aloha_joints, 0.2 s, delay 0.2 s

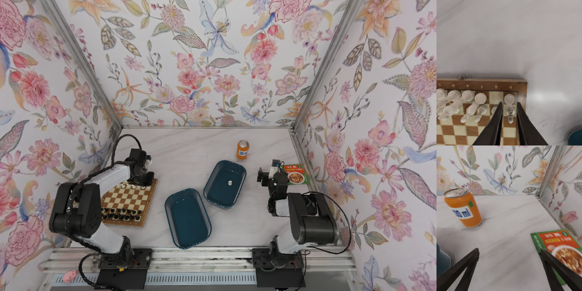R joints -2 89 16 53 4 -1, 369 -328 89, 94 -10 -34, -9 -99 4, 95. L joints -4 93 53 -34 -1 0, 327 285 44, 28 0 -96, -6 -100 -2, 22. Camera -120 -60 882, 63 -1 -77, 0 -100 1
[-0.066, 1.621, 0.928, -0.597, -0.015, -0.003, 0.24, -0.035, 1.545, 0.273, 0.919, 0.067, -0.010, 1.00]

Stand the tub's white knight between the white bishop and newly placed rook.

[-0.065, 1.521, 0.931, -0.601, -0.003, -0.003, 0.25, -0.035, 1.545, 0.273, 0.919, 0.067, -0.010, 1.00]
